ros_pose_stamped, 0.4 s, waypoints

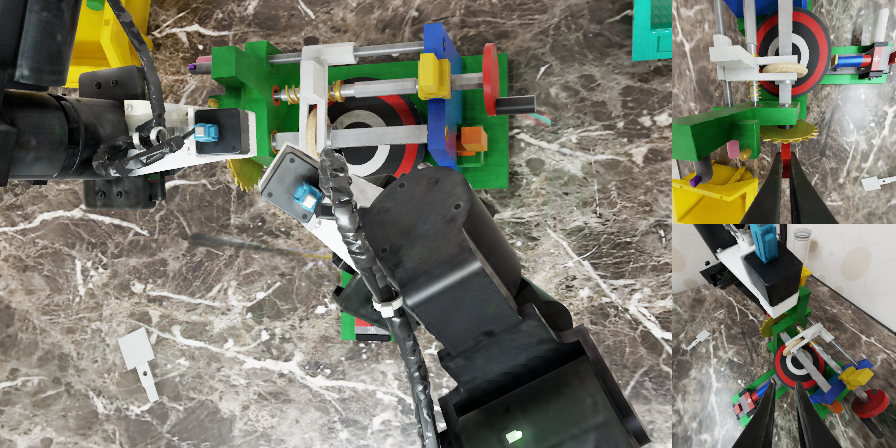R 351 -30 177, 46 68 -58, 83 -56 0, 22. L 404 120 137, 13 -27 -95, -99 -1 -13, 8. Camera 299 -189 692, 7 32 -95, 3 -95 -32
right_pose: {position: {x: 0.3506, y: -0.0300, z: 0.1769}, orientation: {x: -0.783, y: -0.418, z: -0.407, w: 0.217}}
right_gripper: {position: 0.0216}
left_pose: {position: {x: 0.4041, y: 0.1197, z: 0.1374}, orientation: {x: 0.696, y: -0.702, z: 0.144, w: 0.049}}
left_gripper: {position: 0.0082}

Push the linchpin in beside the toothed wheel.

right_pose: {position: {x: 0.3504, y: -0.0299, z: 0.1770}, orientation: {x: -0.783, y: -0.418, z: -0.407, w: 0.217}}
right_gripper: {position: 0.0221}
left_pose: {position: {x: 0.4056, y: 0.1216, z: 0.1314}, orientation: {x: 0.696, y: -0.702, z: 0.144, w: 0.049}}
left_gripper: {position: 0.0000}
